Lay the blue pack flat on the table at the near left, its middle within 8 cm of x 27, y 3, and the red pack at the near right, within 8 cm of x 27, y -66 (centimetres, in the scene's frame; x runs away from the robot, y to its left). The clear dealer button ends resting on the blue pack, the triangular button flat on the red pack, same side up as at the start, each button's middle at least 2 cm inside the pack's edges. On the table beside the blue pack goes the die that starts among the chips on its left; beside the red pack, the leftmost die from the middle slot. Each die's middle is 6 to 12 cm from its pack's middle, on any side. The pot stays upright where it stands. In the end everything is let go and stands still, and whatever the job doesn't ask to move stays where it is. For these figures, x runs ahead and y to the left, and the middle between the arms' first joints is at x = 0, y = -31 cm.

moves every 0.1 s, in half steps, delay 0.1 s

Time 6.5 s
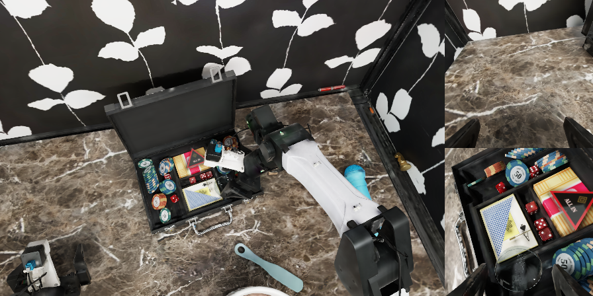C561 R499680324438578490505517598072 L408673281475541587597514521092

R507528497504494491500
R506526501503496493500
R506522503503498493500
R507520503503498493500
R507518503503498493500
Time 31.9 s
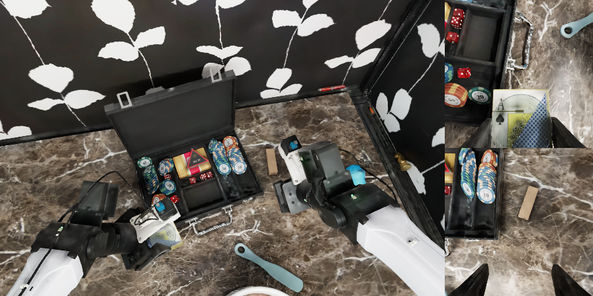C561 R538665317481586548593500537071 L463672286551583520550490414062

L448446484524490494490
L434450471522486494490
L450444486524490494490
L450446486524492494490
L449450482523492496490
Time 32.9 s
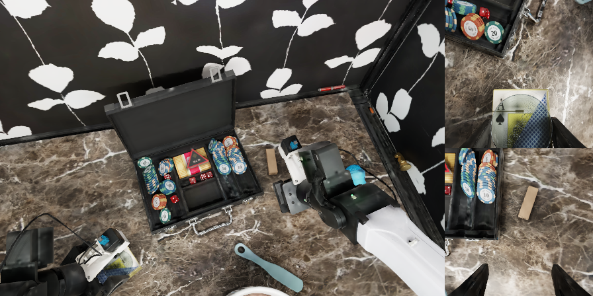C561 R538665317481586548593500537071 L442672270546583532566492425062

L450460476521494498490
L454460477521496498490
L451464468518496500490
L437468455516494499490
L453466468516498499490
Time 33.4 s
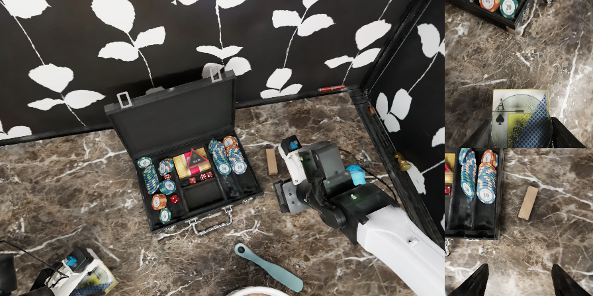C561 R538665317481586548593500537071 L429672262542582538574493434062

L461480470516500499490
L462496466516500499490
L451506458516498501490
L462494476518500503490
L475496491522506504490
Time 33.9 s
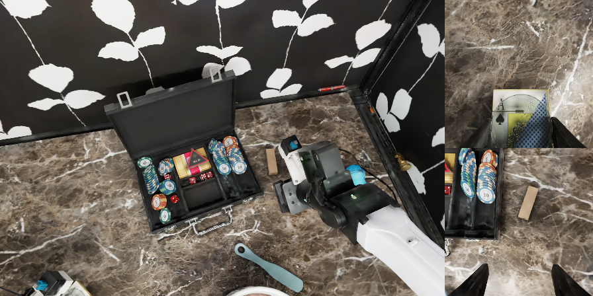C561 R538665317481586548593500537071 L419677252540583540579490440062

L484502501522508504490
L482510500522508504490
L481510504520506504490
L482506509518506501490
L486498511518506501490
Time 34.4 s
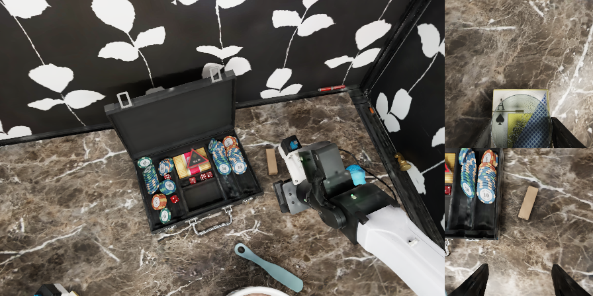C561 R538665317481586548593500537071 L417683249540582541579493439062

L489494514518506501490
L493494513518506501490
L493494513516506501490
L493496513514504501490
L493496513514504501490
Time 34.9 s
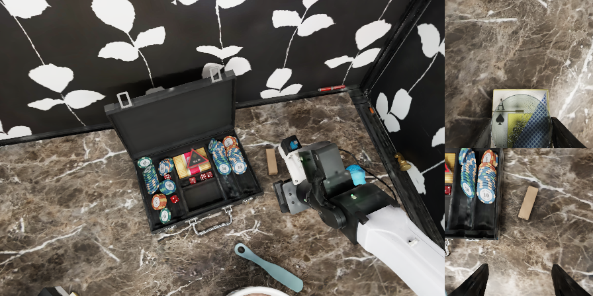C561 R538665317481586548593500537071 L416686250540581543578494438062

L494498509512504502490
L493498505510504502490
L493496503508504502490
L494496501506502503490
L494496501
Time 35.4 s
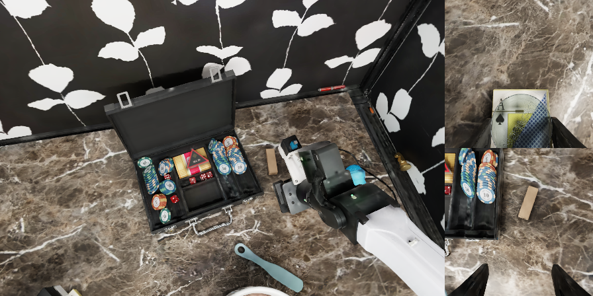C561 R538665317481586548593500537071 L416686251541579545578496437062

L494496501
L494496501
L494496501
L494496501
R473504505502500500460 L494494499504502503519
R447508508502500500460 L494492501504502503519
R422512513502502500476 L494484501506502503514
R402518520 L492476500506502503500
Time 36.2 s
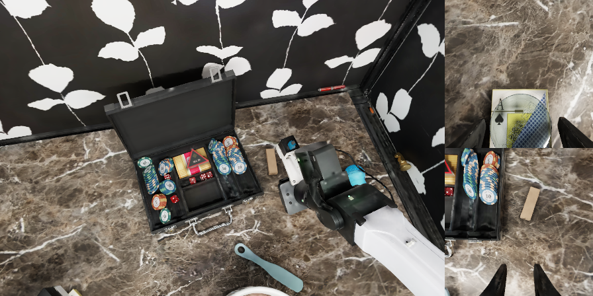C561 R533664317480585549593500537030 L416687250541579545578495437080

R408522523502502500500 L492472500506502503500
R414522522 L491450504507502503500
R416520522 L488428510509504506500
R414518522502506500500 L485412515511504506500
R413524518 L497406526513508505500
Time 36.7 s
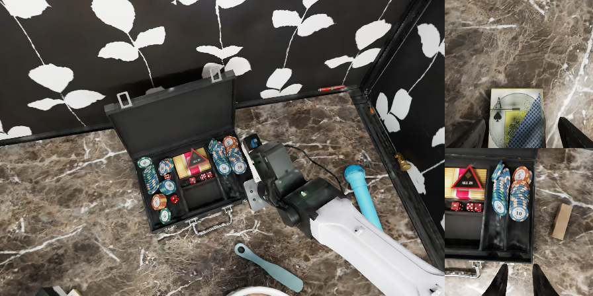C561 R514667321478584550592501538028 L415681251541579545578495437080

R414528514500504498500 L515408529512512500500
R418532513499504496500 L528410532511516496500
R418534511499504496500 L532416533513516494500
R418536511497504493500 L529422530514512492500
R425538510497506493500 L526432525514510492500
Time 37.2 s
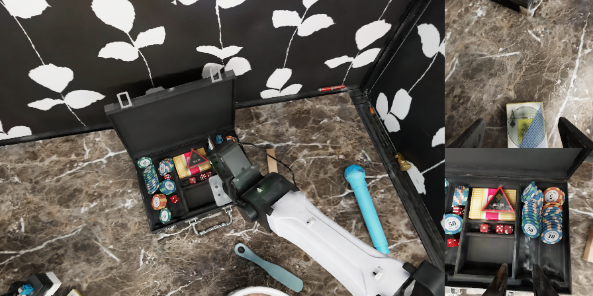C561 R498668324477582552592502539028 L418671256544578544573497432080

R433546507497504493500 L519444520511508494500
R448552504495504493500 L512454512511504496500
R460554505496504491500 L506464509509502498500
R467548504496504491500 L505466507509502498500
R478540500496504491500 L502466509511502498500
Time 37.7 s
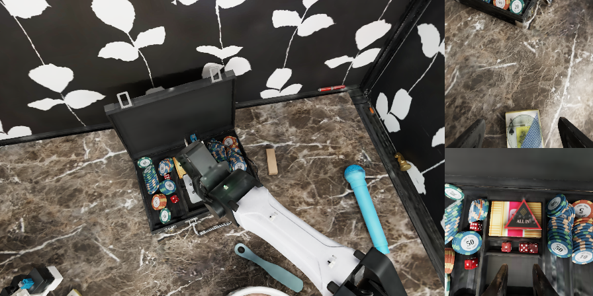C561 R485673327477582552592502538028 L420668258547577543571495430080

R482538497495504493500 L500466508510502500500
R484538497497502493500 L500466510512502500500
R484540499497502493500 L500466510512502500500
R484544499498502491500 L500466510512502500500
R482542499497502493500 L500466508510502500500
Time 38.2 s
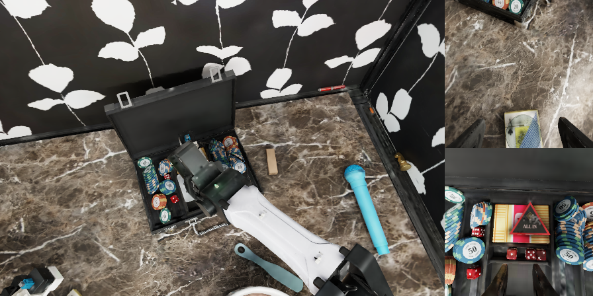C561 R482675328477582552593502537028 L420668258547577543571495430080

R482542497497500493500 L500466508510502500500
R484540497497500493500 L500468508510502500500
R489536496497500493500 L501470506510502500500
R491532494497502493500 L501472506510502500500
R493530493497502493500 L500472508510502500500
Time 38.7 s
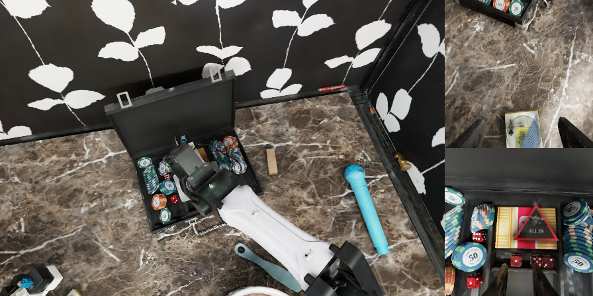C561 R480677329477582552593502537028 L421667258548576543571495430080

R493528493497502493500 L498472508510502502500
R495530493497500493500 L498472508510502502500
R495530493498500491500 L498472508510502502500
R495532493498500491500 L498472508510502502500
R495530493498500491500 L498472508510502502500
R495530493497500493500 L499476506510502502500
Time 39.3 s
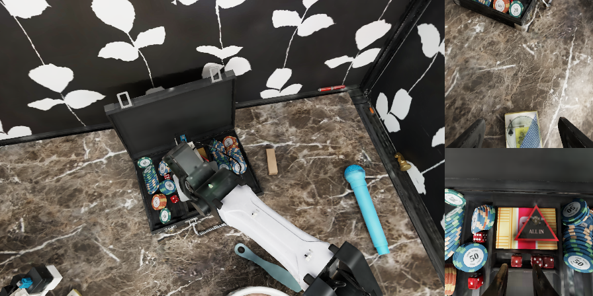C561 R480677329477582553593502537028 L421666259548576544571496430080

R495530493497500493500 L500484502506502501500
R496532491497500493500 L502494500
R496532491497500493500
R495530493497500493500
R496532491497500493500
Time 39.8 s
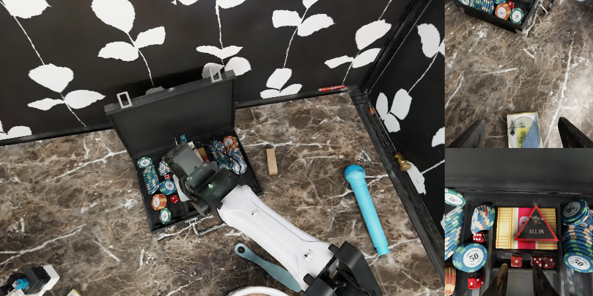C561 R480677329478582553593502537028 L421664259548575545571497430080

R496532491497500493500
R496530491497500493500
R496530491497500493500
R496532491497500493500
R496532491497500493500
R496532491497500493500
R495530493497500493500
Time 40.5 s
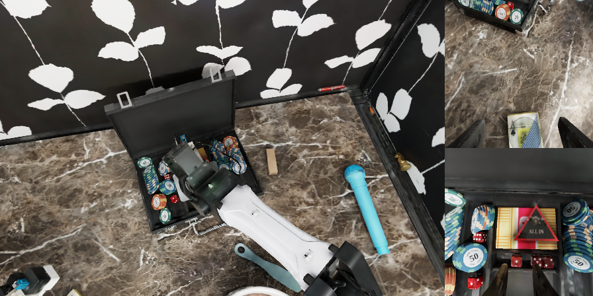C561 R480677329478582553593502537028 L421664259548575546570498429080

R496532491497500493500
R495528493497500493500
R497524495497500493500
R499522496497500493500
R499520496497500493500
R499518496
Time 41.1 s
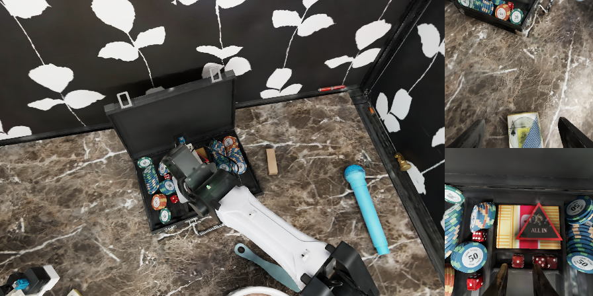C561 R480679328478583552593501537028 L421664259548575546570498429080

R499518496
R499518496
R499520496
R499520496
R496530497
R494538499
R494538499
R491536502
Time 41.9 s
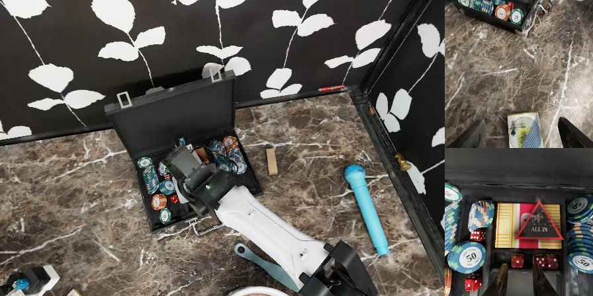C561 R480681328479584551593500537028 L421664259548575546570498429080

R491530504
R489524506
R489526506
R488528508
R490526508
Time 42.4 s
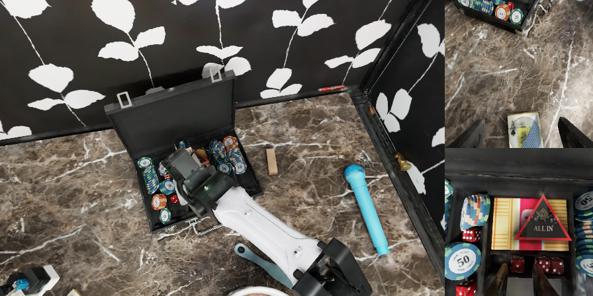C561 R480684328480584550593500537028 L421664259548575546570498429080

R491520506
R491514506
R491510504
R493510505
R493512505
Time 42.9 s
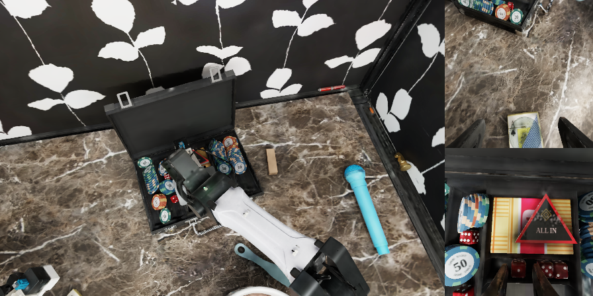C561 R479685329480584550593500537028 L421664259548575546570498429080

R493514503
R493514503
R495514503
R495514503
R495514503
R495514503
R495514503
R495514503
R495514503
R495514503
R496512501
R496508501
R496508501
R495506503
R496506501
R496508501
R496508501
R496508501
R496508501
R496508501
R496506501
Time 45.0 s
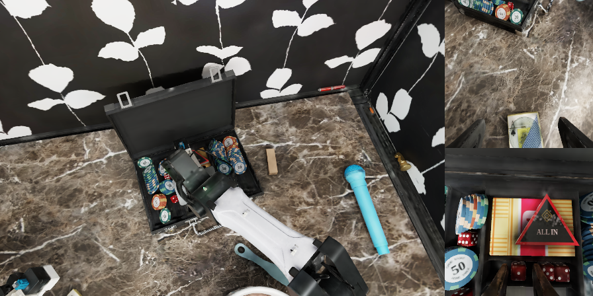C561 R479687329480584551593500537028 L421664259548575546570498429080

R496504499
R496502499
hold
hold
hold
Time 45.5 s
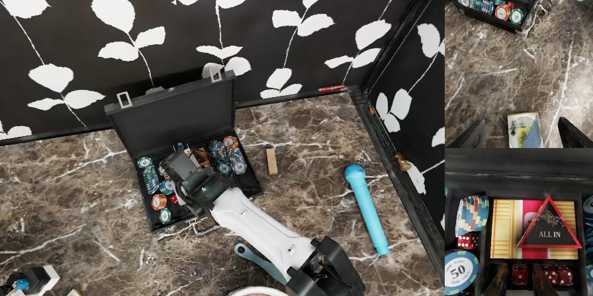C561 R478687330480584551593499537028 L421664259548575546570498429080

hold
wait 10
R502502498500500500479
R502502498500500500479
R502502498500500500490
R502502498500500500493
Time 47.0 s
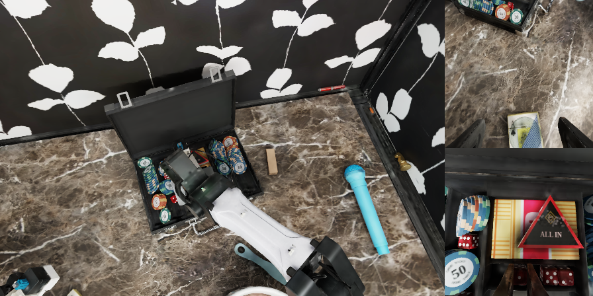C561 R478687330480584551593499537015 L421664259548575546570498429080

R502502498500500500493
R502502498500500500493
hold
hold
hold
hold
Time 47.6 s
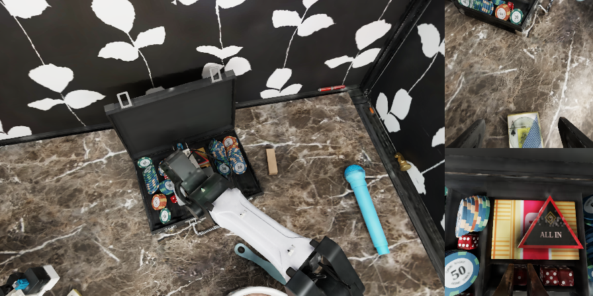C561 R478687330481583552593499537015 L421664259548575546570498429080

hold
R503472496
R503444496
R520414492
R535386488500502502490
R561394479499504504490
R581410471499504504490
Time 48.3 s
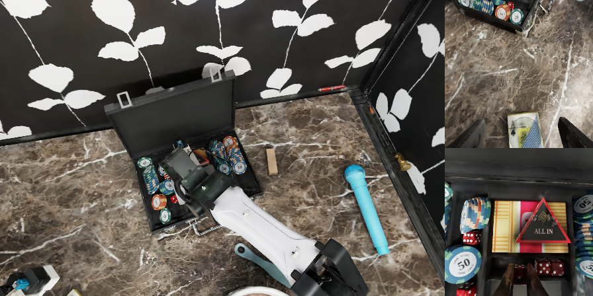C561 R481680327482584551593498537015 L421664259548575546570498429080

R592436475501506504490
R564452496505504507490
R557460501506504509490
R555458499510502512490
R572456487508504512490
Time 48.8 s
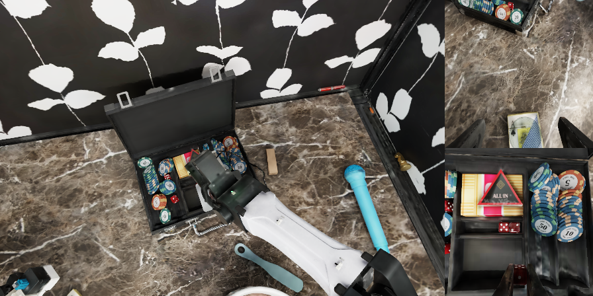C561 R498679320487587548594495533015 L421664259548575546570498429080

R553446500509502514490
R548440505513504515490
R553448502513502515490
R569458489508502512490
R553458498508502510490
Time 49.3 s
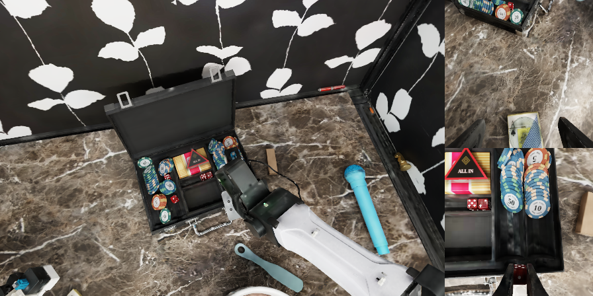C561 R513677315488586549595496530015 L421664259548575546570498429080

R553454502510502512490
R554458496510502512490
R570464485508502510490
R554462496508502510490
R553460498510502510490
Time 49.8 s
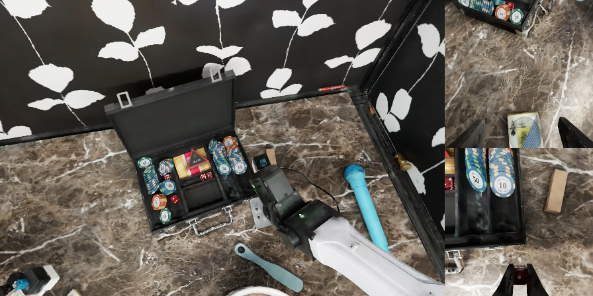C561 R528676312490586550597496525015 L421664259548575546570498429080

R554464494510500510490
R572468486508502510490
R556466495509500508490
R552464496509500508490
R554468492509498508490
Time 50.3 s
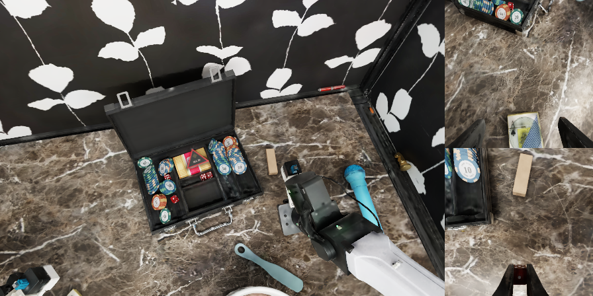C561 R541674308491585551597497522015 L421664259548575546570498429080

R571474483507500507490
R557472491509500508490
R552478494509500508490
R553488492509498508490
R566498484507498507490
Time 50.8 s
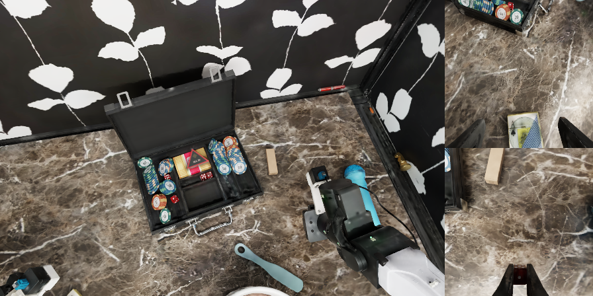C561 R554675304492586551598498519015 L421664259548575546570498429080

R550492493509498508490
R528502501511496508490
R511510508511494508490
R511518506511494506490
R512516511509496506490
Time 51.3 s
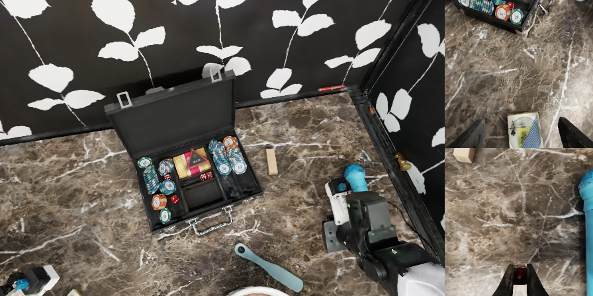C561 R564681300492586551598498518015 L421664259548575546570498429080

R510514512509496506490
R503506515509496506490
R501506515507496505490
R497504514507496505490
R497506514507498505490
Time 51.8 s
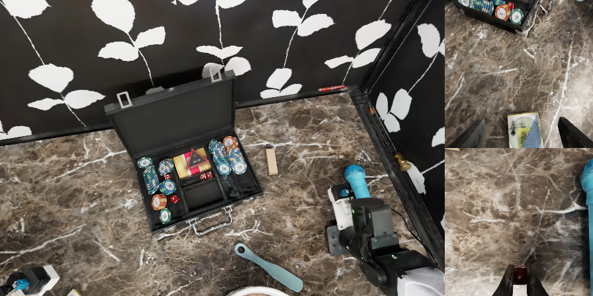C561 R566685300492585553598498518015 L421664259548575546570498429080

R498508510505498507490
R500508510505498507490
R500508512505498507490
R498502512505498505490
R496496511505498505490
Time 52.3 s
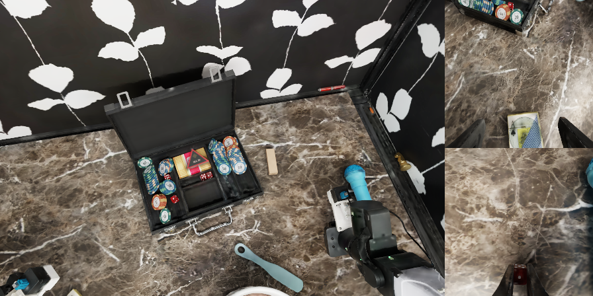C561 R566688300492584553598498518015 L421664259548575546570498429080

R497496506
R497496506
R497496506
R497496506
R497496506
R497496506
R497496504
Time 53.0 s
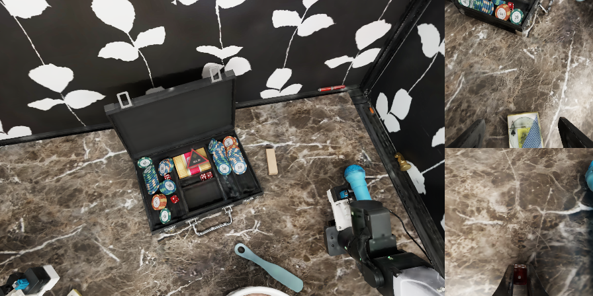C561 R566688300491584554598499518015 L421664259548575546570498429080

R499496504
R499496504
R499498504
R499498504
R499496504
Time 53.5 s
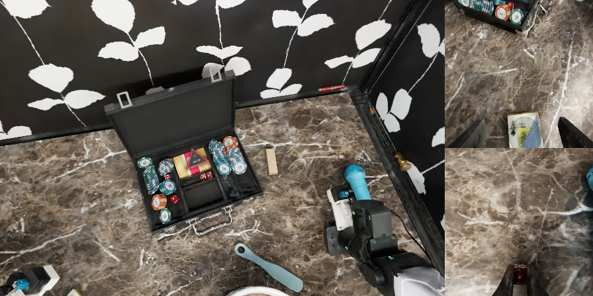C561 R566688301489584554598500519015 L421664259548575546570498429080

R500496502
R500496502
hold
R500496502
R500496502
hold
R500496502
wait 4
R500496502502500500540 L518498524502502498492
R500494502502500500540 L536498548503506496492
R500486500500500500540 L550498569505508497495
R500478500500500500523 L549494581507506495500
R500470498500500500517 L545492584507502495500
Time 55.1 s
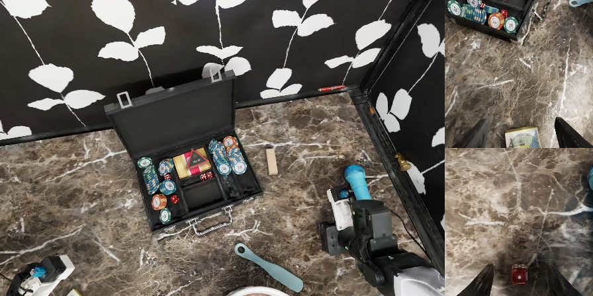C561 R566688300489584554598500519070 L429664266553574542565496425073

R500472500502500500506 L526492564507500497500
R498458500502494500500 L528492567507500497500
R495450495500488500500 L533492570507500497500
R493436493498482500500 L543492582509502498500
R493448495498486500500 L534494564506502499500
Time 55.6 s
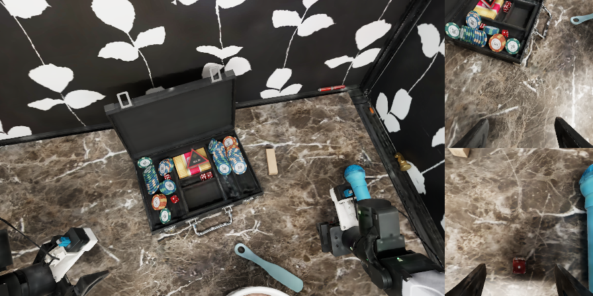C561 R566680300487583555597500523076 L438664278557571541562496422073

R490462490496480499500 L532496563506502499500
R487476483492474498500 L533496570506502499500
R485474483492468498500 L541498581508504500500
R485472491496474499500 L532500563508502500500
R483470493498472500500 L532502563508502500500
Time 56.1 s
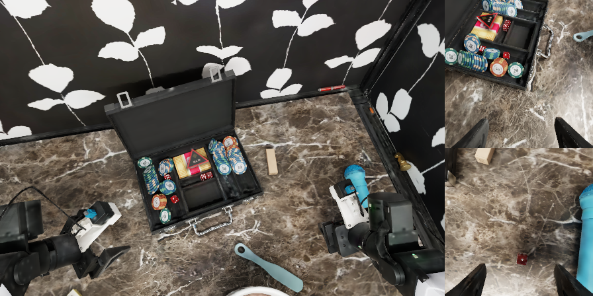C561 R564675299480584551593500536076 L447664290560569539558496419073

R482474490498470500500 L533502570508502500500
R480472490498466500500 L540502587508504500500
R483476493500472500500 L532504565508502502500
R481474492498470500500 L532508563508502502500
R482476490498468500500 L532510565508504502500
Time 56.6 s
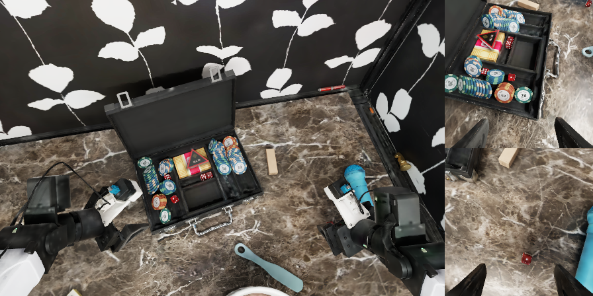C561 R562672298473584547586500550076 L454665300563568538554496416073

R480472490498466502500 L538512585510504502500
R483482491496472501500 L530514565508504502500
R482486486494472501500 L533516561506504503500
R480488486494470501500 L532518567507504503500
R478488486492466500500 L539520581507504503500
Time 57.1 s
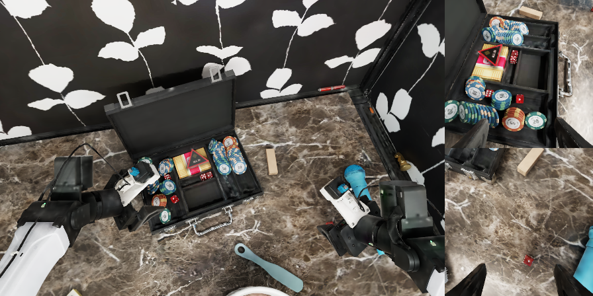C561 R559667298466584543577498564076 L461666314565565538550500414073

R482492488492472500500 L530524555
R484494487492476500500 L530528553502504502500
R487496485492478500500 L529530559501504504500
R487494485491478502500 L536532574504504503500
R488494489493484503500 L536542564
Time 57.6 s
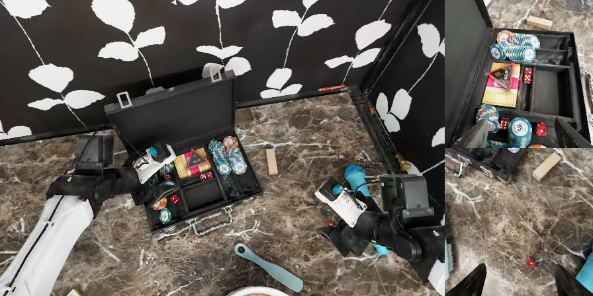C561 R557666298461584537566498575076 L469669328567563538546504411073

R490498490493488503500 L533546549497502504500
R492500488493494503500 L523544539
R494500491493496503500 L515536536
R493500493493496503500 L509532528497498506500
R493500493493496503500 L508532524497498506500
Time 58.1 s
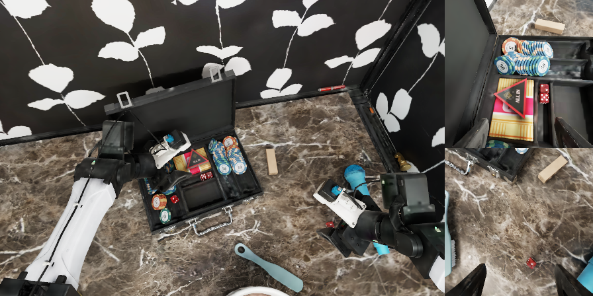C561 R557665297460585535564498577076 L475674336569563536544504410073

R493500493493498503500 L507532518497496506500
R495500495493498503500 L506534513497496506500
R495500495493498503500 L506532513497496504500
R495498495493498503500 L505530517
R495498495493498503500 L504528519
